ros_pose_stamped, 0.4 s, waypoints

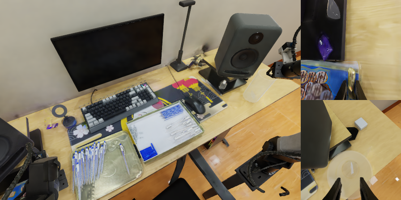R 257 -670 190, 54 -38 -75, -58 -82 0, 32. L 353 341 18, 61 23 -76, 6 -97 -24, 16. Camera 53 77 644, 56 -30 -77, -48 -88 0
right_pose: {position: {x: 0.2569, y: -0.6705, z: 0.1899}, orientation: {x: 0.891, y: -0.283, z: 0.338, w: 0.107}}
right_gripper: {position: 0.0316}
left_pose: {position: {x: 0.3527, y: 0.3406, z: 0.0176}, orientation: {x: -0.937, y: 0.011, z: -0.326, w: 0.126}}
left_gripper: {position: 0.0156}

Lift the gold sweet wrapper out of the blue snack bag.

right_pose: {position: {x: 0.2499, y: -0.6659, z: 0.2118}, orientation: {x: 0.889, y: -0.284, z: 0.342, w: 0.112}}
right_gripper: {position: 0.0324}
left_pose: {position: {x: 0.3505, y: 0.3404, z: 0.0163}, orientation: {x: -0.939, y: 0.013, z: -0.321, w: 0.126}}
left_gripper: {position: 0.0149}
